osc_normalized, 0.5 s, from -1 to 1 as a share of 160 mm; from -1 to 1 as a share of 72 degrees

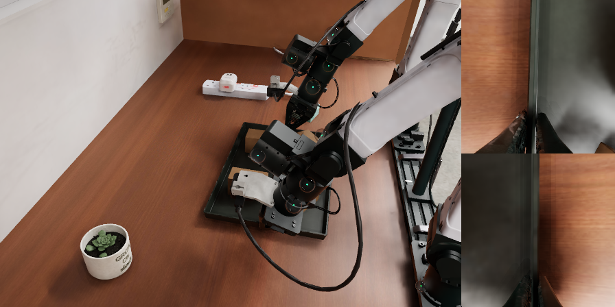R 282 -195 23, 38 21 -90, -3 -97 -24, 5. L 291 156 25, 39 -22 -90, -4 -97 23, 6. Camera 242 695 571, 17 -79 -58, -98 -21 0

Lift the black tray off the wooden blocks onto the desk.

[0.002, 0.001, -0.031, 0.002, 0.000, 0.000, 1.00, -0.007, 0.000, -0.037, 0.001, 0.003, 0.007, 1.00]
